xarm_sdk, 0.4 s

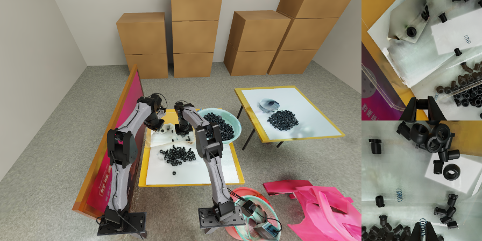R 446 -79 58, 7 4 -100, 14 -99 -3, 7. L 447 79 126, 12 -8 -99, -46 -89 1, 15. Camera -130 -35 831, 67 -4 -74, -6 -100 0
right.set_servo_cartesian([446.1, -79.2, 58.2, -178.1, -4.3, 7.9])
right.set_gripper_position(64)
left.set_servo_cartesian([446.9, 78.9, 126.0, 179.2, -8.3, -27.0])
left.set_gripper_position(141)

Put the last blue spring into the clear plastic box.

right.set_servo_cartesian([459.1, -77.4, 30.3, -179.9, -6.5, 9.6])
right.set_gripper_position(19)
left.set_servo_cartesian([460.5, 80.0, 30.3, 179.8, -7.0, -15.3])
left.set_gripper_position(101)
